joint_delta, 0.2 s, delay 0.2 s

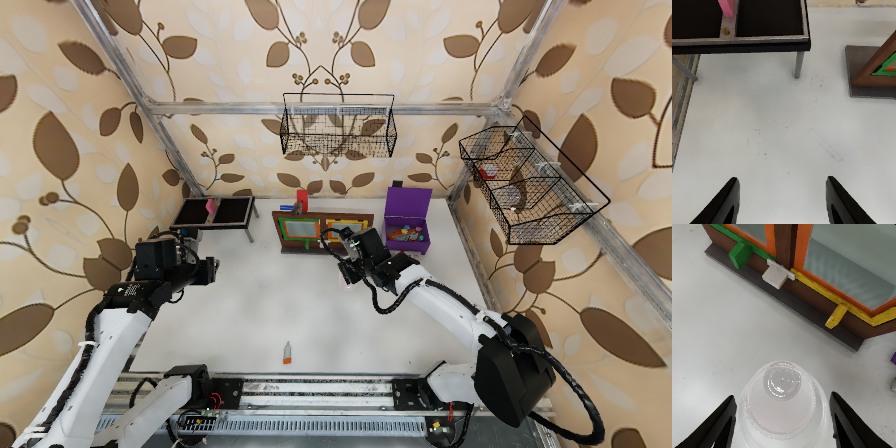R joints 33 82 59 -28 0 0, 323 -96 142, 52 34 -78, 56 -83 0, 67. L joints 3 56 51 -42 2 2, 288 318 199, 70 0 -72, -1 -100 0, 59. Camera -55 -54 801, 63 0 -78, 0 -100 0

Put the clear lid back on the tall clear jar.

R498509468543491492496 L500500500500500500501
